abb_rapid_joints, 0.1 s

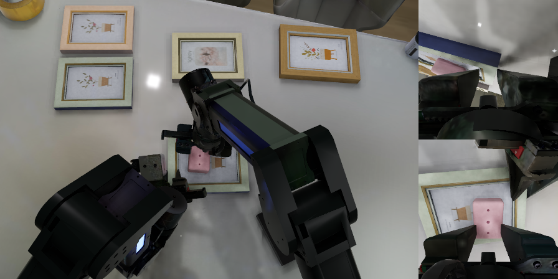R joints 24 154 109 -41 -5 27, 428 -21 35, 1 12 -99, 2 99 12, 35. L joints -41 152 51 61 -22 -39, 379 37 16, 77 -13 -62, -6 96 -28, 25. Camera 153 -13 846, 35 -3 -94, 2 -100 4
T_ROB_R: MoveAbsJ [24.0,153.7,109.4,-41.4,-5.2,27.2], vmax, fine, tool0;
T_ROB_R: g_MoveTo 35.4;
T_ROB_L: MoveAbsJ [-40.7,152.2,51.0,61.4,-22.0,-38.7], vmax, fine, tool0;
T_ROB_L: g_MoveTo 24.5;

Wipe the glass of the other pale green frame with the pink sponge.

T_ROB_R: MoveAbsJ [19.7,151.2,103.6,-40.1,-4.2,22.8], vmax, fine, tool0;
T_ROB_R: g_MoveTo 23.9;
T_ROB_L: g_MoveTo 0.0;
